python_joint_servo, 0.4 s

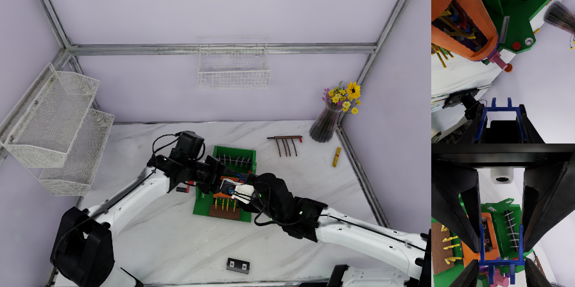R joints 52 72 48 -7 19 -39, 280 -31 205, 75 43 -50, 65 -37 66, 48. L joints -31 89 70 -28 40 -92, 289 2 214, 11 -82 -56, 65 -37 67, 43. Camera -116 60 878, 64 -2 -77, -2 -100 0
right.servo_j([0.912, 1.250, 0.834, -0.120, 0.337, -0.676])
right.gripper.move(0.048)
left.servo_j([-0.538, 1.554, 1.218, -0.488, 0.700, -1.598])
left.gripper.move(0.043)

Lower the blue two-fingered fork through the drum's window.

right.servo_j([0.912, 1.251, 0.834, -0.120, 0.339, -0.676])
right.gripper.move(0.061)
left.servo_j([-0.539, 1.556, 1.220, -0.488, 0.699, -1.597])
left.gripper.move(0.000)
